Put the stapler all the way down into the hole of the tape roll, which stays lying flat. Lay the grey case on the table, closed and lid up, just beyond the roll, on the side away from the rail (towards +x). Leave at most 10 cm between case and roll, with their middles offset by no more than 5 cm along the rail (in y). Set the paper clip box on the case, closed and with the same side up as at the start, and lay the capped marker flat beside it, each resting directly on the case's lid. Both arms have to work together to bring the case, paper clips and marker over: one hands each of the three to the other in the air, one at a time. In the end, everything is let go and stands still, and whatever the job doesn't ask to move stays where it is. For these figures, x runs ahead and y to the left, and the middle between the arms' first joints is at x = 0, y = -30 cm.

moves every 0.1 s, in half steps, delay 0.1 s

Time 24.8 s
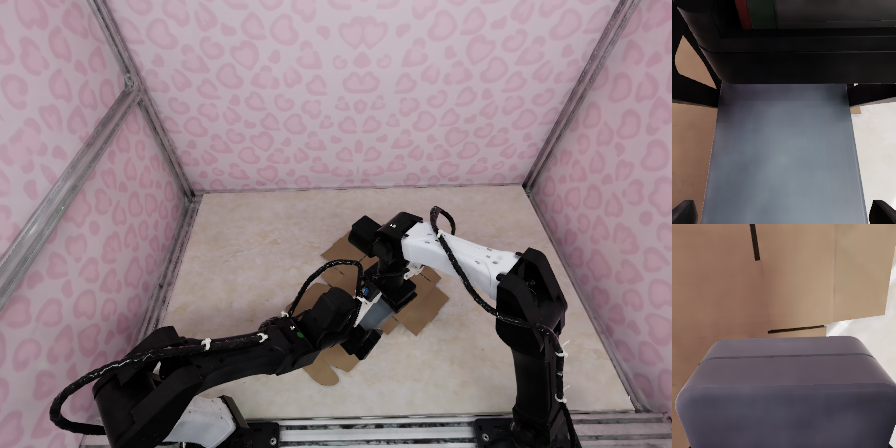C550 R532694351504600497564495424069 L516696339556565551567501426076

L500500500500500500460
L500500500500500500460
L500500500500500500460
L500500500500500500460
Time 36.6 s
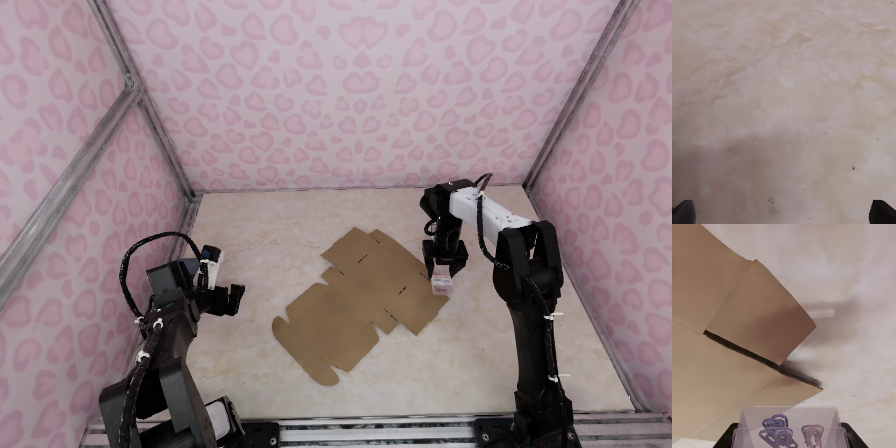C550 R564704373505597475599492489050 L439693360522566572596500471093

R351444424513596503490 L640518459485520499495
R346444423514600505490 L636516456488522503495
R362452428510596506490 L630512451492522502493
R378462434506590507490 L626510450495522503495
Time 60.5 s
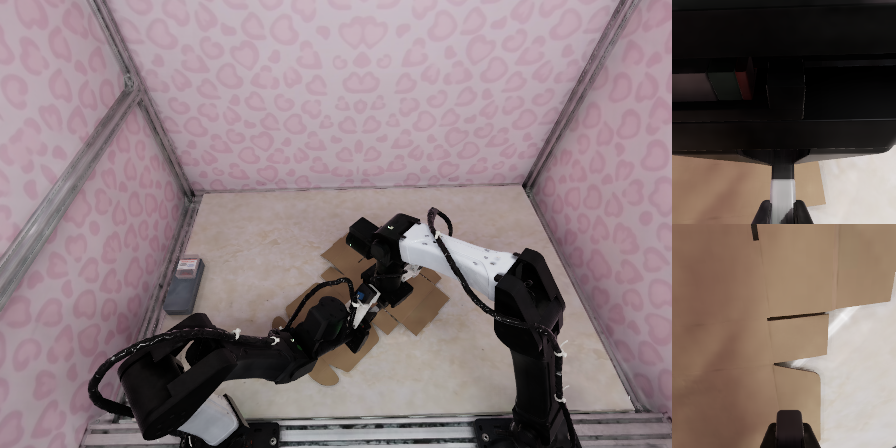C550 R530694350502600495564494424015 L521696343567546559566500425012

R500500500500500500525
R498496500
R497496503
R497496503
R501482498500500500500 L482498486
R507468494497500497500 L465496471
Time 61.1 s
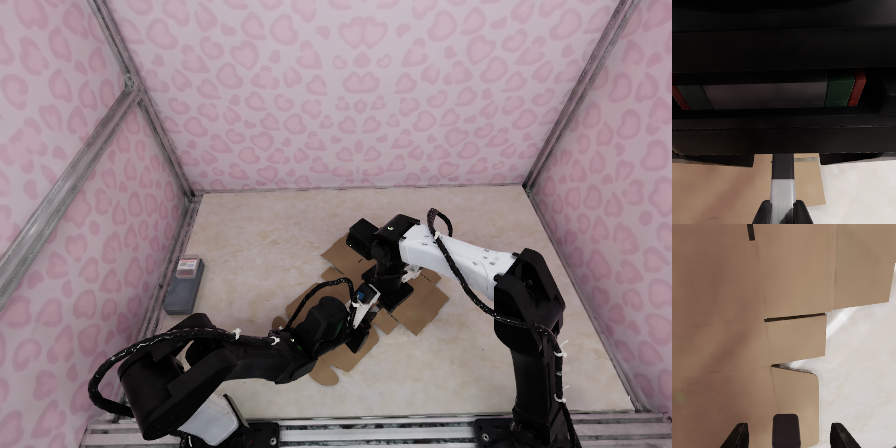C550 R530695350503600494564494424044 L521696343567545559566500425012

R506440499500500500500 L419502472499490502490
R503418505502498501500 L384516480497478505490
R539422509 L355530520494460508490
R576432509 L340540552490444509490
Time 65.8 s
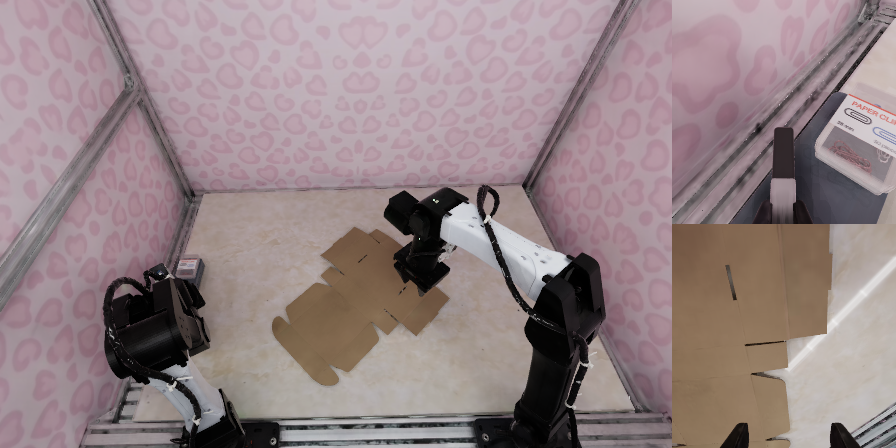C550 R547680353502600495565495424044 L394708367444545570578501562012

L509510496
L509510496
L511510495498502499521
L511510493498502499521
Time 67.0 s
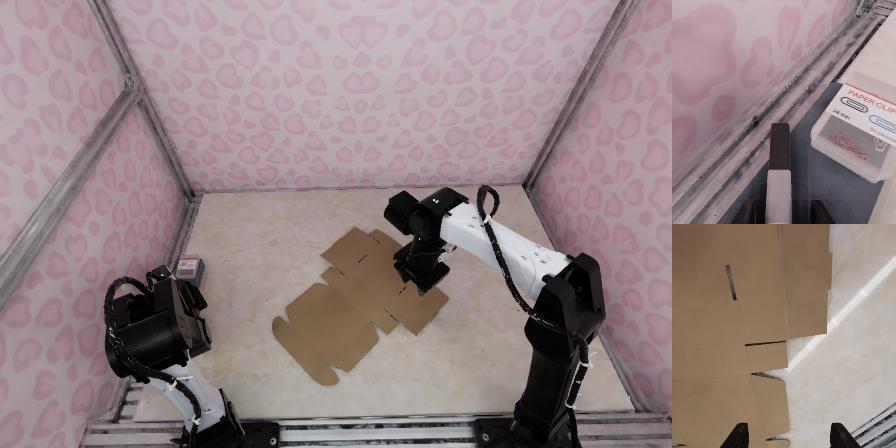C550 R547680353502600495565495424044 L395709366446548569579501561031

L506436488
L508436484
L515442476493500497500
L520446471493500496500
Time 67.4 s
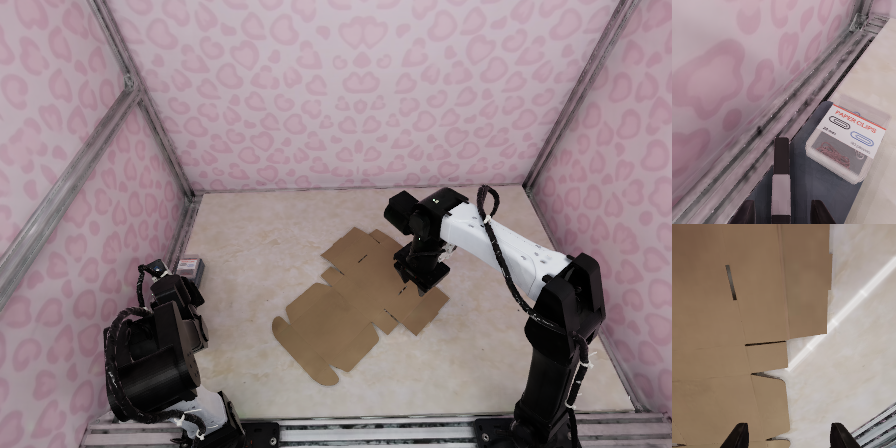C550 R547680353502600495565495424044 L397700364445546570579501561031

L524444470495498497500
L523444468
L518452473496498499500
L513456474498498499500
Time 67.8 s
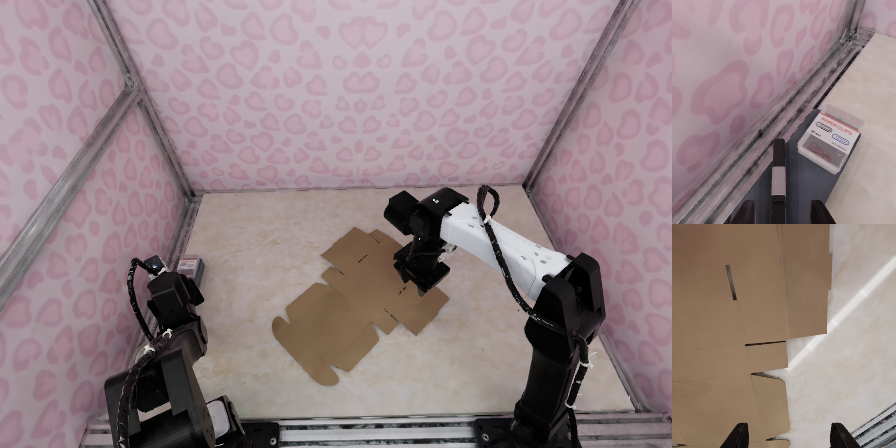C550 R547680353502600495565495424044 L401689359446545571579500561031

L508468482
L506472488
L501478496
L498480499
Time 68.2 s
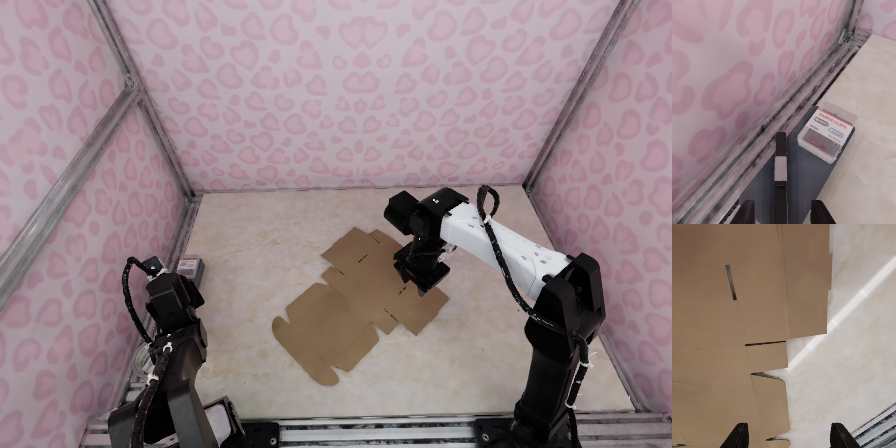C550 R547680353502600495565495424044 L402687357446546570579500561031

L496478501
L497476503
L495474503
L495472503
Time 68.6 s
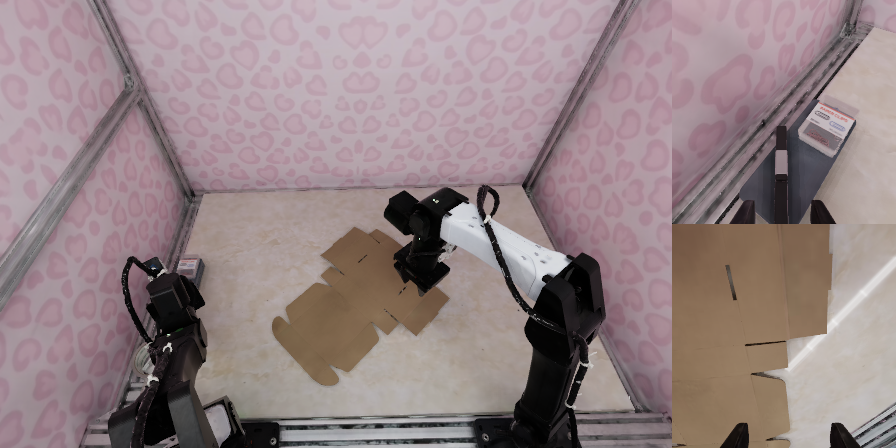C550 R547680353502600495565495424044 L403687356446548570579501561031

L497474505
L497484503
L498498500
L500504498
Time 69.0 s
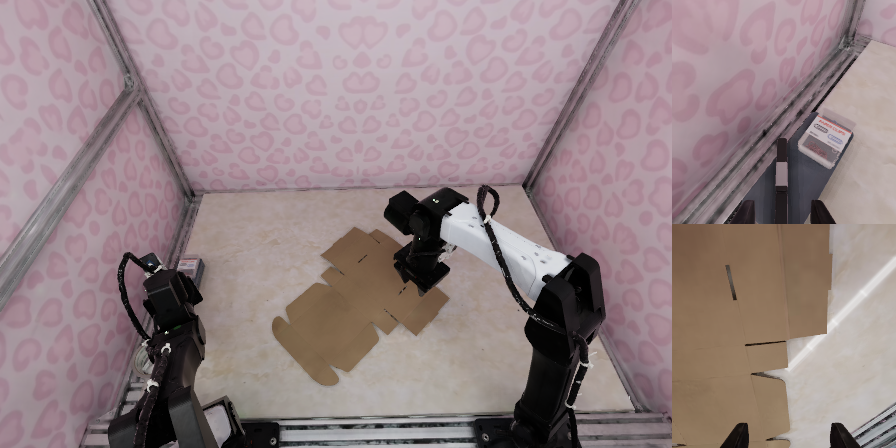C550 R547680353502600495565495424044 L402684357445545570579500561031

hold
hold
hold
hold
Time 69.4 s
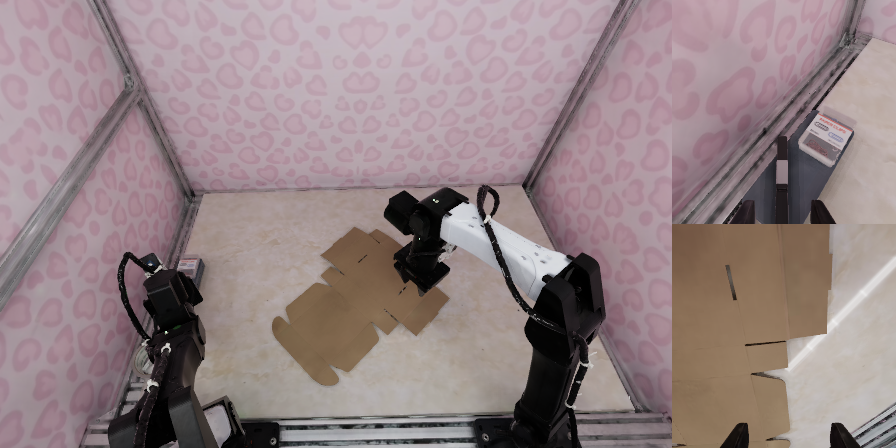C550 R547680353502600495565495424044 L402684357445546570579500561031

hold
hold
hold
hold
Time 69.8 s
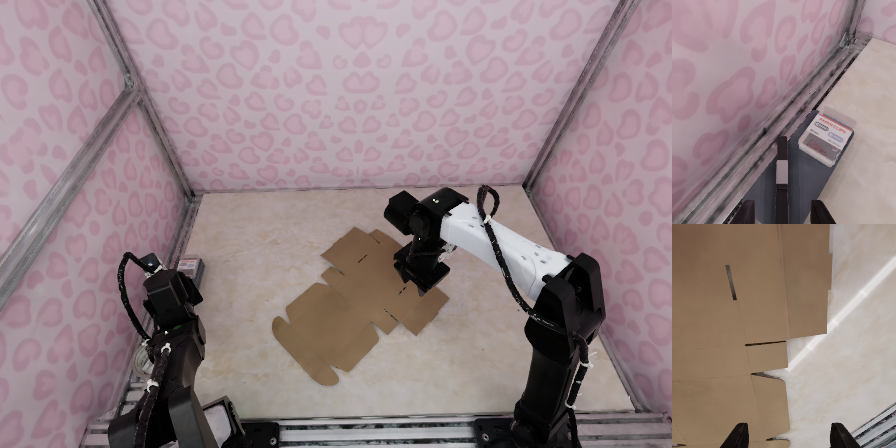C550 R547680353502600495565495424044 L402684357445546570579500561031

hold
hold
hold
hold
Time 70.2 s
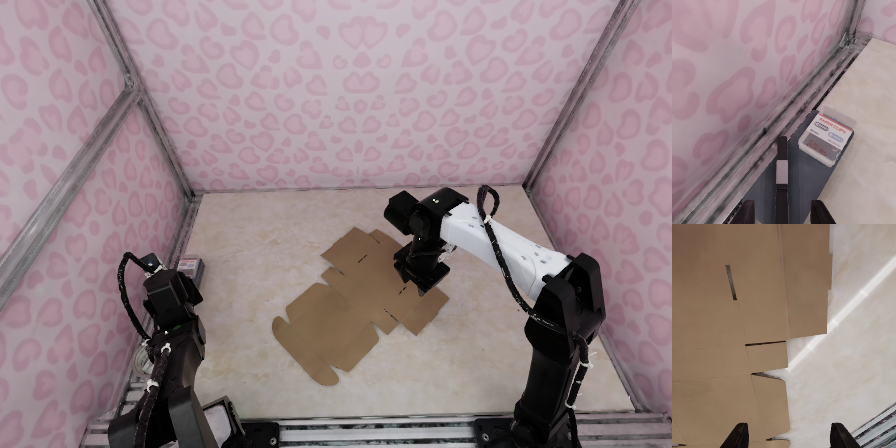C550 R547680353502600495565495424044 L402684357445546570579500561031

hold
hold
hold
hold
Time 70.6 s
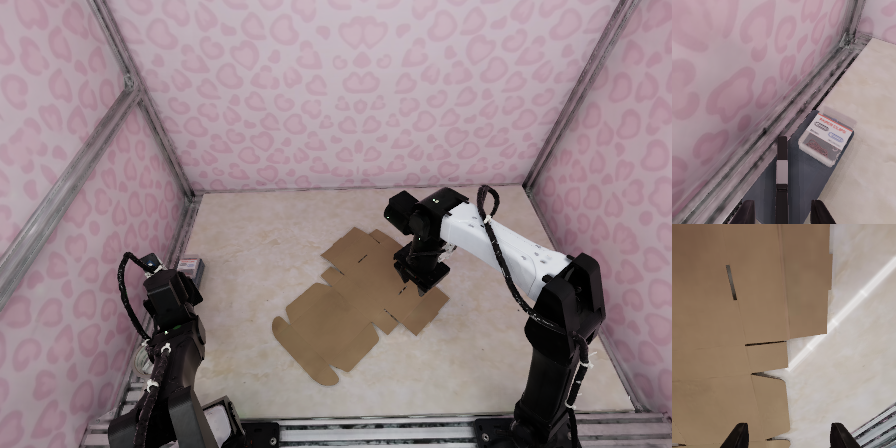C550 R547680353502600495565495424044 L402684357445546570579500561031

done
